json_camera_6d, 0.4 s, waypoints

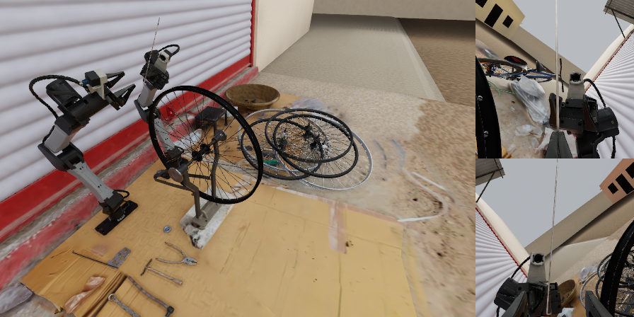R -371 -259 718, 74 -64 21, 66 75 0, 52. L -339 -307 807, 2 38 -92, -78 -57 -25, 1. Camera 887, 0 -79 -61
{"right": {"position": [-0.371, -0.259, 0.718], "rotation": [0.157, -0.139, -0.978, 0.656, 0.755, -0.001], "gripper": 0.052}, "left": {"position": [-0.339, -0.307, 0.807], "rotation": [0.622, -0.727, -0.290, -0.783, -0.570, -0.250], "gripper": 0.001}}

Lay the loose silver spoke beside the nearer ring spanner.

{"right": {"position": [-0.410, -0.301, 0.700], "rotation": [0.070, -0.087, -0.994, 0.771, 0.637, -0.002], "gripper": 0.052}, "left": {"position": [-0.382, -0.315, 0.772], "rotation": [0.612, -0.705, -0.358, -0.758, -0.653, -0.011], "gripper": 0.000}}
